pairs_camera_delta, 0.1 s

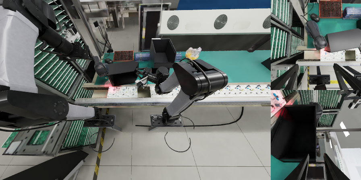R 15 -136 570, -85 -44 30, -2 -53 -85, 40. L -294 -175 425, 3 6 100, 100 -2 -2, 92. Camera 565, -2 -52 -85

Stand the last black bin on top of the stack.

R: position x=-8 y=-4 z=+5 rotation rx=-0.3 ry=+0.0 rz=+0.1 grip=-1 | L: position x=+0 y=+0 z=+0
